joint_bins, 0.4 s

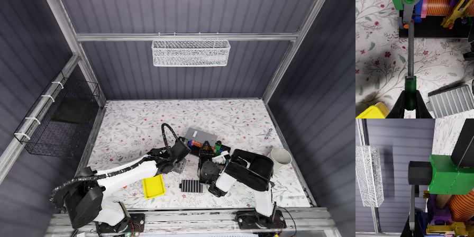R joints 56 115 29 88 64 85, 324 -93 117, 99 -15 -1, -2 -4 -100, 4. L joints -53 82 55 -36 -14 -25, 234 58 108, 45 -21 -87, -42 -91 0, 15. Camera -123 62 872, 63 -1 -78, -2 -100 0

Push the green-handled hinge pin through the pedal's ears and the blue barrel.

128 129 128 128 127 128 0 131 136 135 129 130 132 0
